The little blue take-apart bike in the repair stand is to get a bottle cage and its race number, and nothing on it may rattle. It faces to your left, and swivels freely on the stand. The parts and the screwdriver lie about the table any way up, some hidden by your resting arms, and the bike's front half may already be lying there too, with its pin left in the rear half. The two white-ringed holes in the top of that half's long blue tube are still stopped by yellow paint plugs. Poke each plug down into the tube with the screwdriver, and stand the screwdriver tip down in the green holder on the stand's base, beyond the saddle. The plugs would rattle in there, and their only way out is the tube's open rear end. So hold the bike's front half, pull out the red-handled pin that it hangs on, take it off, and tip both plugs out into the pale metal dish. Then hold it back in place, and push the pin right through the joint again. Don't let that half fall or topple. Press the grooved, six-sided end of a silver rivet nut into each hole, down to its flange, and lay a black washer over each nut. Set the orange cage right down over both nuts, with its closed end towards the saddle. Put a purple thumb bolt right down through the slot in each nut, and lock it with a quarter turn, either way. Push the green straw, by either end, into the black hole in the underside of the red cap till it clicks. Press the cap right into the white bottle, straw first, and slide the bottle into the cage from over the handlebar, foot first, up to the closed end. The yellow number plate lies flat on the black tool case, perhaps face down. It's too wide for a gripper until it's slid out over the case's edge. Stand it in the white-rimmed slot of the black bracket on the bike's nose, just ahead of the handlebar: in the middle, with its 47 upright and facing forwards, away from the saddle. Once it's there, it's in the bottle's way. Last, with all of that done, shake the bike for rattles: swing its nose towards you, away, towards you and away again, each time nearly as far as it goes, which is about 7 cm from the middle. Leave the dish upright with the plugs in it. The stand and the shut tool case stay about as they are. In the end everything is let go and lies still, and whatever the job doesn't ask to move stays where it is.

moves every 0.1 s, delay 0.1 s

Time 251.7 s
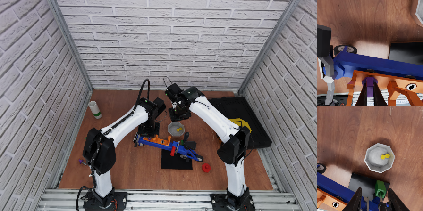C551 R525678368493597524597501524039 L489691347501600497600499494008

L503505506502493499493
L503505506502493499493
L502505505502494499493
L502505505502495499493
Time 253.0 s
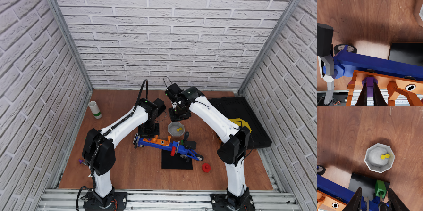C551 R525678368493597524597501524039 L489691346501600495600499503008

L502504509503473499493
L501504509503471500493
L499503510503470500493
L497503511503470501493
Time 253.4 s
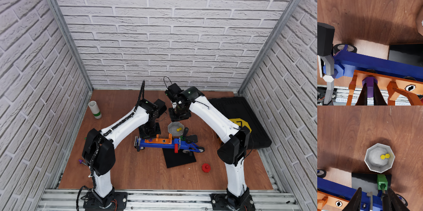C551 R525678368493597524597501524039 L491691344503600495598498522008

L495502512503469502493
L494502513503469502493
L493502515504474502493
L491502516505480503493
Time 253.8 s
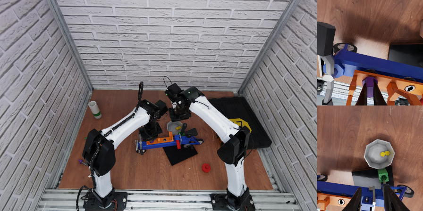C551 R525678368493597524597501524039 L492691343504600493591499542008

L490502517505486503493
L489502517505490504493
L489502517505492504493
L489502517505492504493
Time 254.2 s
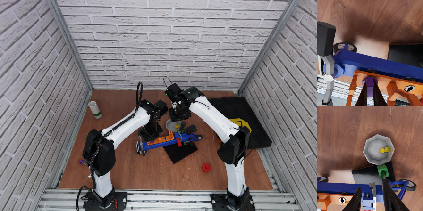C551 R525678368493597524597501524039 L493691343505600493587499549008

L489502517505492504493
L489502517505492504493
L489502517505492504493
L489502517505492504493
L489502517505493504493
L489502517505493504493
L488502517505493504493
L500500500500500500493
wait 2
L499500502
L498500503
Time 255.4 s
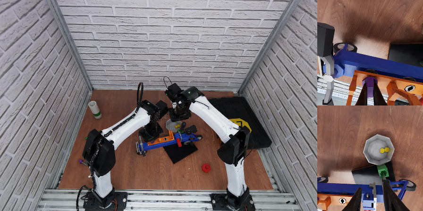C551 R525678368493597524597501524039 L493691342505600494588499548008

L498500502
L498500502
L499500502
L498500502500503500493
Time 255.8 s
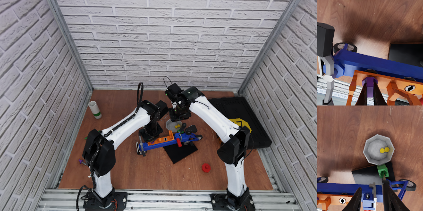C551 R525678368493597524597501524039 L493691342505600494588499548008

L498500502500507500493
L498500502500514500493
L498500501500520500493
L498500501500525500493
L499500500500529501493
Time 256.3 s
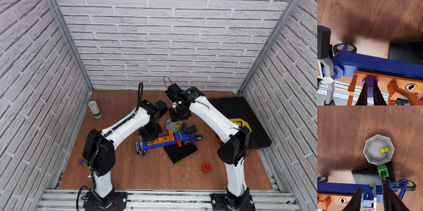C551 R525678368493597524597501524039 L493691343505600493591498542008

L499500499500532502493
L499500498500535502493
L499499497500533503493
L498499496500530503493
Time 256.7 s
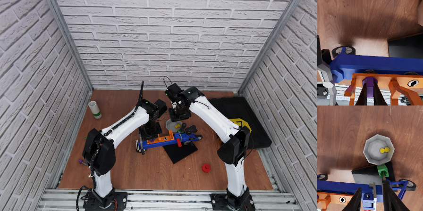C551 R525678368493597524597501524039 L493691344506600493597496523008

L497499496499527503493
L496499497499525503493
L495499497499524503493
L494500496499523504493
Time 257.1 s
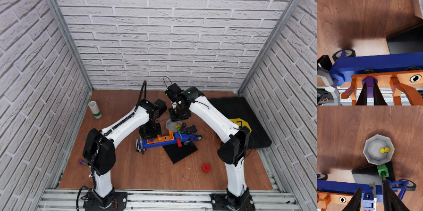C551 R525678368493597524597501524039 L492691344506600493599495510008

L493500496499523504493
L492500496499522504493
L491500496499522505493
L490500496499522505493
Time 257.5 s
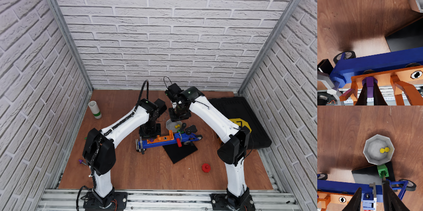C551 R525678368493597524597501524039 L492691344506600493600494500008

L489500496499522505493
L488500496499522505493
L489500496499519506493
L489500496500516506493
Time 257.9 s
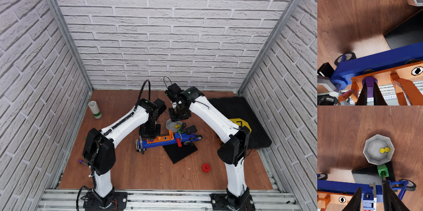C551 R525678368493597524597501524039 L492691345507599492599493490008

L489500496500514507493
L489500496500513507493
L489500496500512507493
L489500496499511507493
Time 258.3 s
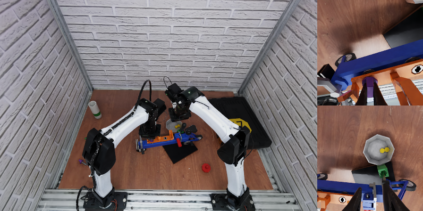C551 R525678368493597524597501524039 L492691345507599492599492487008

L489500496499509506493
L490500496499507506493
L490500496499505506493
L490500496499503506493
